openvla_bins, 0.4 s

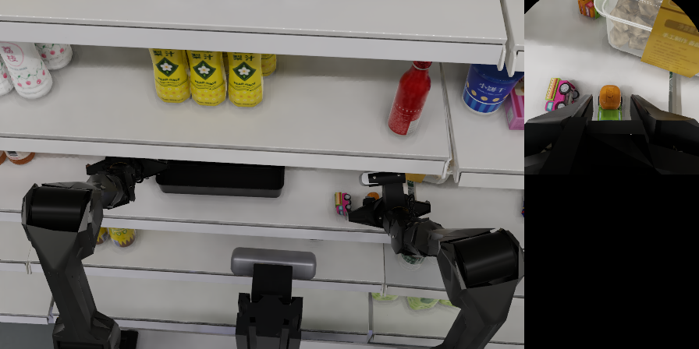R 237 55 1321, -9 -24 97, 99 -11 6, 37. L -270 -32 1366, -3 -28 96, -100 5 -2, 36. Camera 1248, 0 -48 -88

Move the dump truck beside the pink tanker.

128 128 128 128 128 128 108 204 116 112 163 148 160 147
